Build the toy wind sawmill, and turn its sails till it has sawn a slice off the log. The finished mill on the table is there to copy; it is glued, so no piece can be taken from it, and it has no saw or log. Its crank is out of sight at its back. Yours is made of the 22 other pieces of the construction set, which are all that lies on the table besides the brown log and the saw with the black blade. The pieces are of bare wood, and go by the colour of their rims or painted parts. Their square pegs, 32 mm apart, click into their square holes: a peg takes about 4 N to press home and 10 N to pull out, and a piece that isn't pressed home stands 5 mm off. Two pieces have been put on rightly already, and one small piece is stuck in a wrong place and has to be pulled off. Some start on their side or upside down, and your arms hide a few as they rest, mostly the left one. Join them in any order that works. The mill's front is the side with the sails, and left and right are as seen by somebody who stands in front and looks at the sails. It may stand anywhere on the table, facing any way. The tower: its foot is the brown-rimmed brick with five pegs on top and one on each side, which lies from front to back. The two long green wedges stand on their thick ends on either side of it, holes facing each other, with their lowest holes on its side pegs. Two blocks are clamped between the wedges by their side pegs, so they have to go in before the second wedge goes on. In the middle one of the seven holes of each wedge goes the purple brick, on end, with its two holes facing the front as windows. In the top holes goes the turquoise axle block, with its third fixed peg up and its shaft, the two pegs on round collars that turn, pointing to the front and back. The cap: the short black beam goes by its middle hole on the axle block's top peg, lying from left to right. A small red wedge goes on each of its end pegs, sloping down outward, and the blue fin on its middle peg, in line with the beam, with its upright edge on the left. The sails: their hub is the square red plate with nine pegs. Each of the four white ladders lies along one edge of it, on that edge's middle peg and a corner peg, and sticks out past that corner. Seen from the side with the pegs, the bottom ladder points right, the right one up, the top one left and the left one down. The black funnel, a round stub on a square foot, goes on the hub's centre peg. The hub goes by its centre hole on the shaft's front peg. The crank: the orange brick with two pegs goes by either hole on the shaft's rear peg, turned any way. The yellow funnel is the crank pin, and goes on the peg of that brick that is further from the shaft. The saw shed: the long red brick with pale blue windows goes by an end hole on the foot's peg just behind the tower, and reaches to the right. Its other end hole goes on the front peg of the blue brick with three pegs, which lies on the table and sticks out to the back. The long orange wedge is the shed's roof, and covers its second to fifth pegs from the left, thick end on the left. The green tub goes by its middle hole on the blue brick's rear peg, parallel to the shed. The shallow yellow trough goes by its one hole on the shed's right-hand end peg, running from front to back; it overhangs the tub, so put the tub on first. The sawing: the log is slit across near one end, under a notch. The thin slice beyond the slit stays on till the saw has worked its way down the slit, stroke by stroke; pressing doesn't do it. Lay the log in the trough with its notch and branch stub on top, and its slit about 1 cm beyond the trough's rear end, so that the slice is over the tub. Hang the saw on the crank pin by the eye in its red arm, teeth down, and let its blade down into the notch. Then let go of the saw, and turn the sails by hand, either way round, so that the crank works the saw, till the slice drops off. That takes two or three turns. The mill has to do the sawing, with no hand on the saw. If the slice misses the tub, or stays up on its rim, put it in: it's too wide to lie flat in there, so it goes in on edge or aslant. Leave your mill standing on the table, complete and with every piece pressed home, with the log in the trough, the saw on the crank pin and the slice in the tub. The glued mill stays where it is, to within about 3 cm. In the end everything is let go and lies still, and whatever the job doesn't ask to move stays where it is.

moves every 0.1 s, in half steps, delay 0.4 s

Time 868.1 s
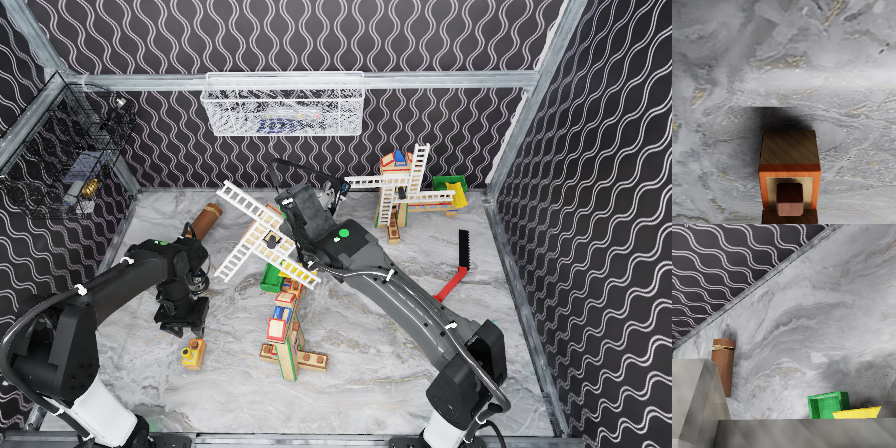C552 R480653375478561576577558475030 L415710334499597477600501498045

hold
hold
hold
L501514498
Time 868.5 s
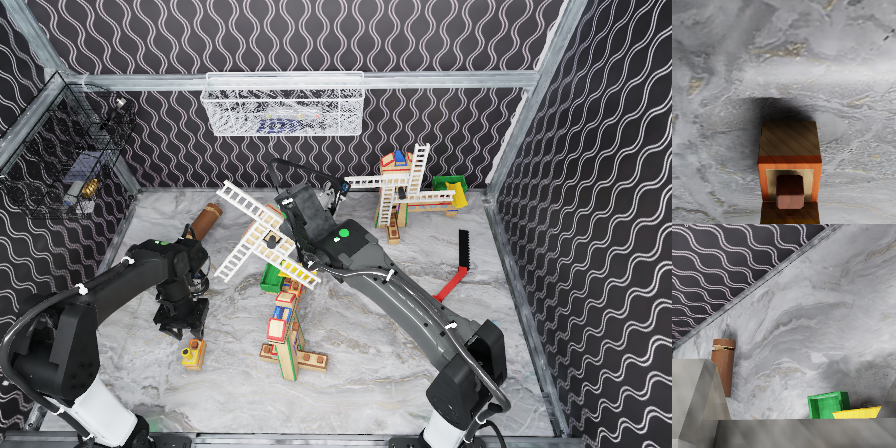C552 R480653375478561576577558475030 L415710333498597475600501498045

L503526497502502501500
L503538495
L506542502506502500500
L506532508509500498500
L507526512509500498500
L507524514509500498500
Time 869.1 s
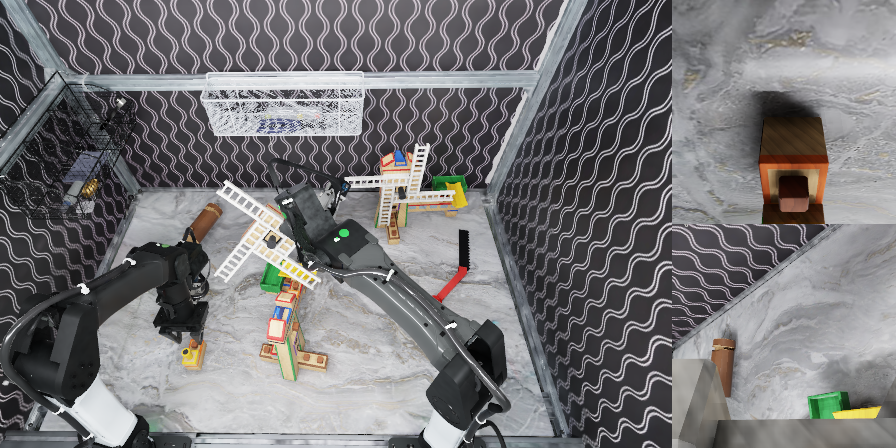C552 R480653375478561576577558475030 L415712331498596473600502498045

L505524512507500498500
L506520510506500500500
L506518510506500500500
L506518508506500500500
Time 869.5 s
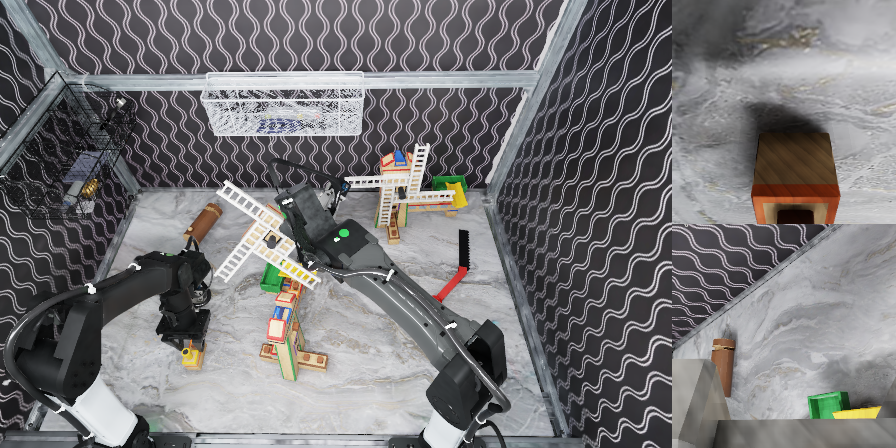C552 R480653375478561576577558475030 L415717329498596473600502498045

L504516507506500500500
L504514507
L504512509506500500500
L505508512506498500500
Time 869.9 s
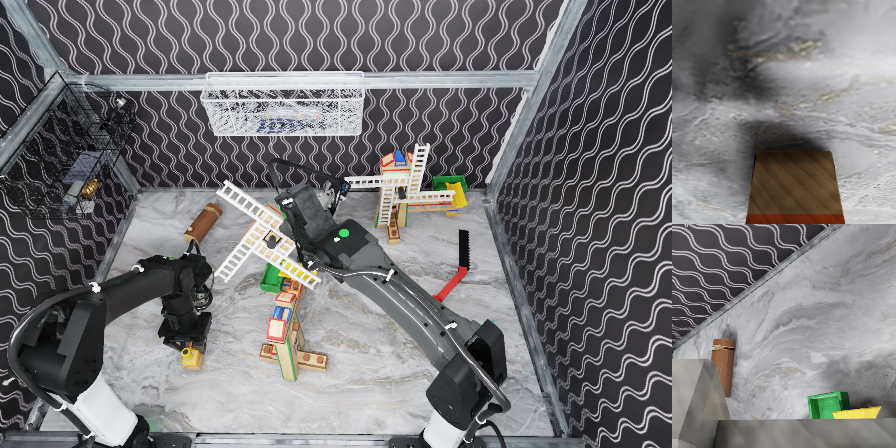C552 R480653375478561576577558475030 L415720328498596473600502497045

L505506512
L505504512
L504504509
L504502509
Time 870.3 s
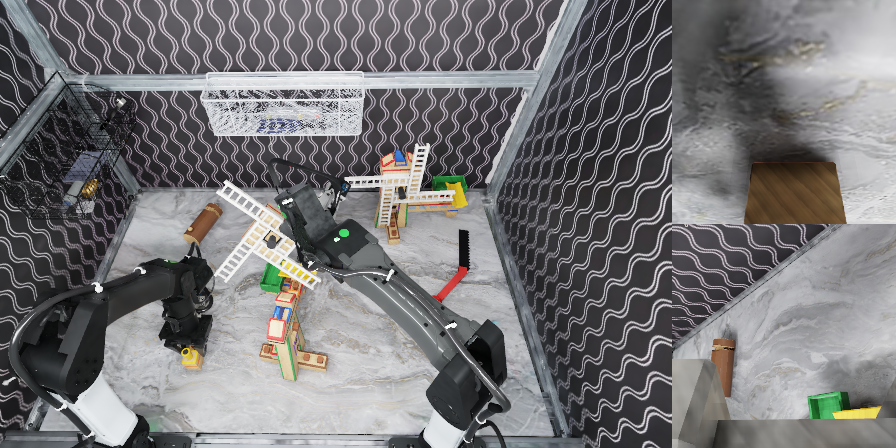C552 R480653375478561576577558475030 L415722328498596473600502497045

L504502507
L502500507
L501500504
hold
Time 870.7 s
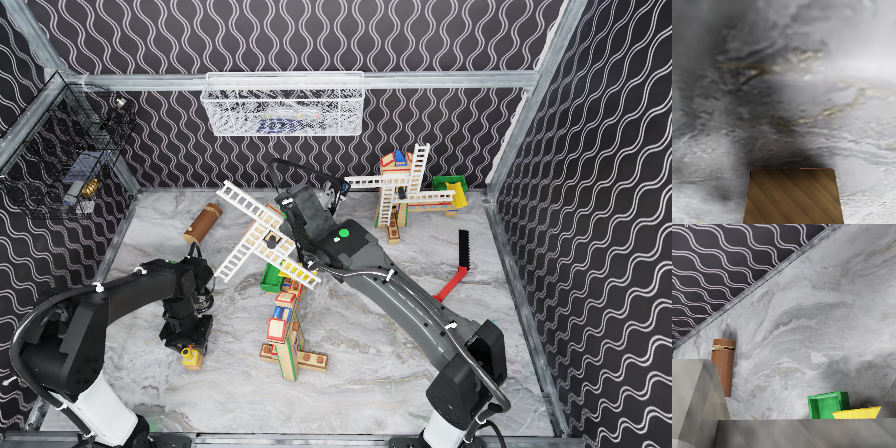C552 R480653375478561576577558475030 L415722328498596474600502497045

hold
L500500500500500500460
L500500500500502500460
L500500500500502500470
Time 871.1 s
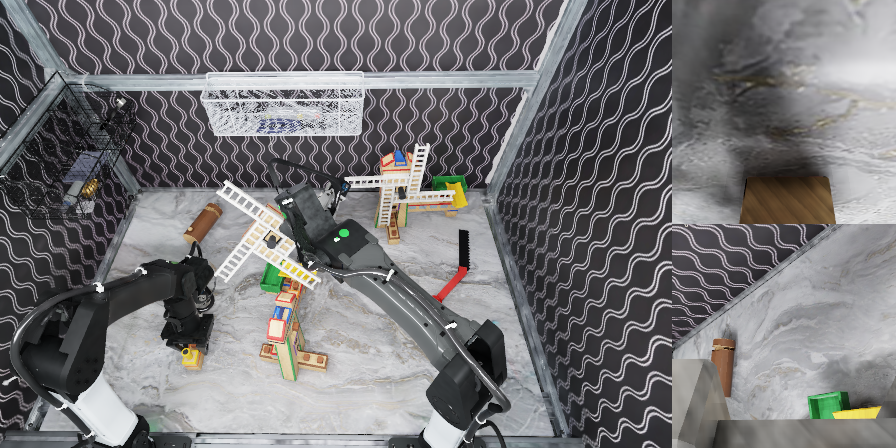C552 R480653375478561576577558475030 L415723329498597475600502498045

L498498499500502500470
L498498499500502500470
hold
hold
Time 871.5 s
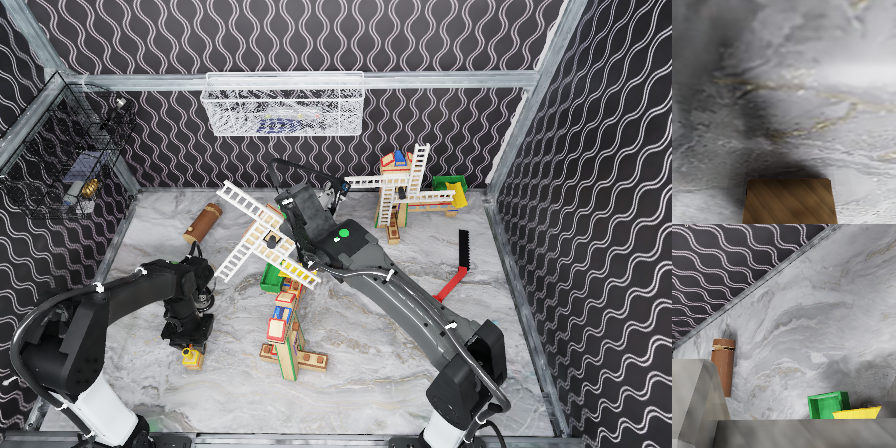C552 R480653375478561576577558475030 L415723329498597475600502498031

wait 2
R518486509502500499490 L500482500
R537472518505500497490 L500464500
R557454526507498496490 L505450503502504494490
R571436529511498497490 L511440511507508489490
R568418524515496500490 L517438515510510484490
R566404518518494501490 L523444516511514480490
R563400513521492499490 L526452517513516476490
R566406509519490497490 L530456518515518473490
R546428506516490496490 L525464515512514478490
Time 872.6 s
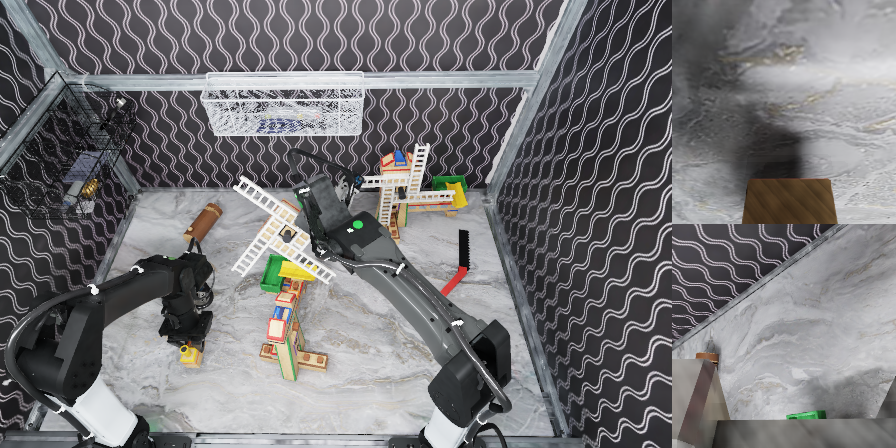C552 R487653379482563575579555473030 L415719329498597475600501496031

R545428502514490495490 L526462519516516477490
R548426498514488493490 L527460524517518476490
R559418497517488492490 L530456527522520473490
R549426496516492496490 L526460528518514478490
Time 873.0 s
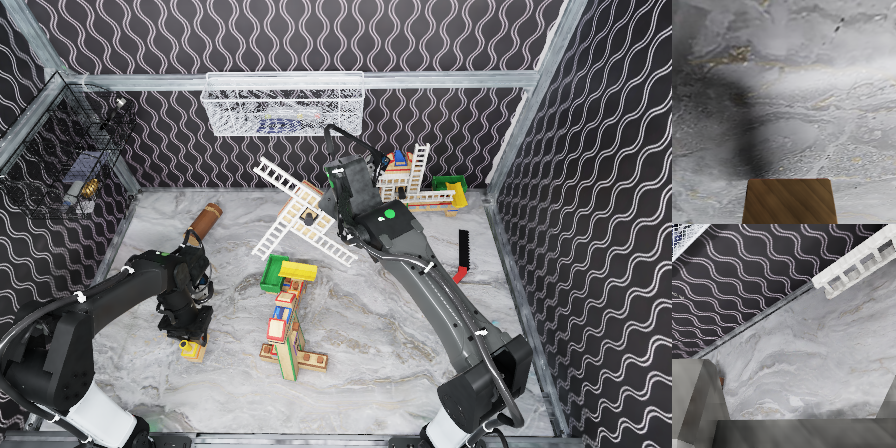C552 R500642383483558580580556477030 L419713331506598480599491488031

R546422490516490494490 L526460528521514477490
R544418483517486492490 L527458530523516475490
R553414481516484488490 L531454531526520474490
R544426483515486492490 L527458532523516477490
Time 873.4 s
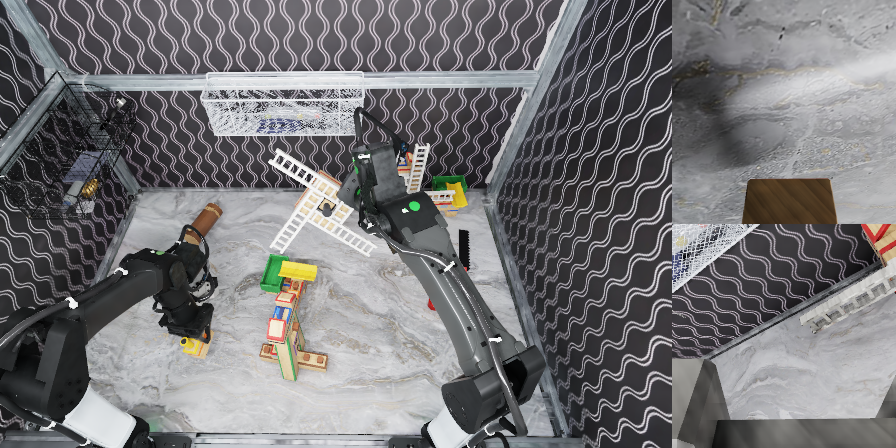C552 R507637384482556581582554480030 L421710332512598482597484480031

R537422471513482489490 L528456534525516476490
R529424460512474487490 L530454535528518474490
R531420454511470482490 L532448535530520473490
R513430443507462481490 L537438539535524468490
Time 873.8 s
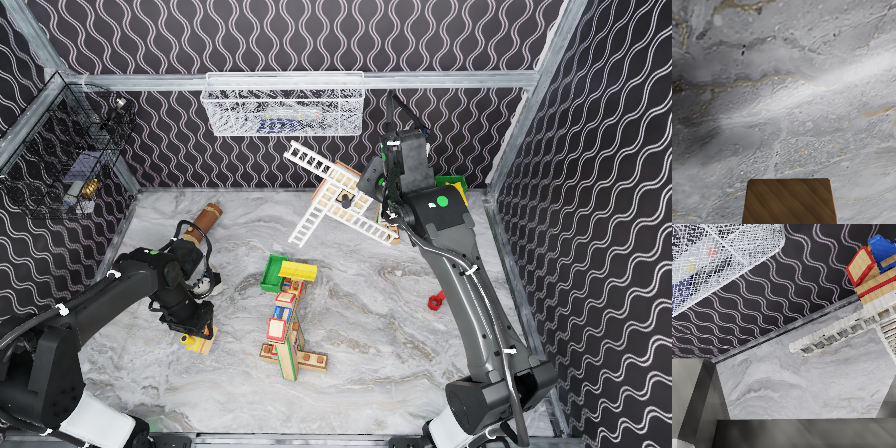C552 R518627383483552583585551485030 L424707333520597487593477471031

R487450434499454479490 L541430542540528465490
R457484437493444480490 L543426540543532464490
R444514446489440480490 L544424537545536462490
R438536454490438483490 L545424535545538462490
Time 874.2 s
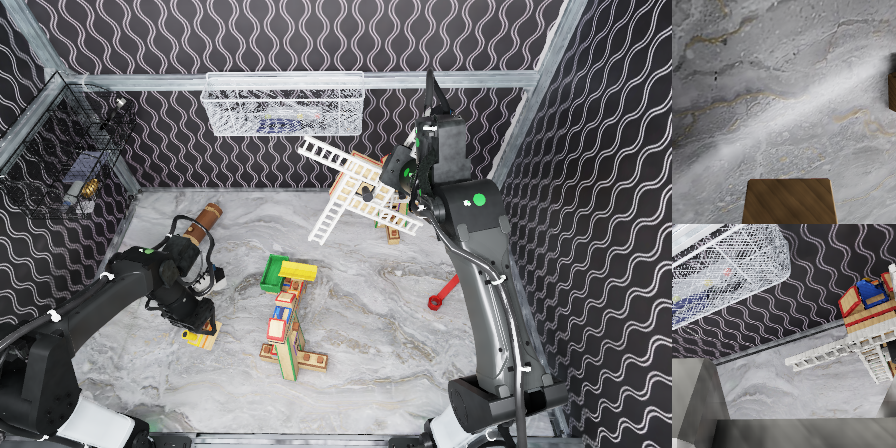C552 R525615378480548585589546495030 L426703335528596492588471461031

R434536460496438484490 L546424531545538462490
R433532465505438489490 L546424529545540462490
R434526462511438490490 L545424525547540463490
R437518458520438495490 L544424522547542463490
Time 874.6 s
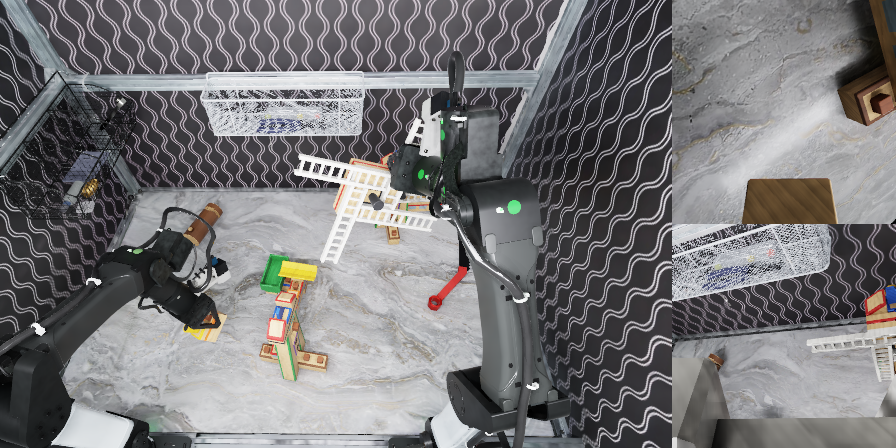C552 R523607369468548582591538514030 L430697336538592498578467447031

R434506460529438500490 L543426518547542463490
R432512459534438503490 L542428513545542462490
R432516461536438504490 L543430511546542460490
R434526460540438506490 L542434507546542460490
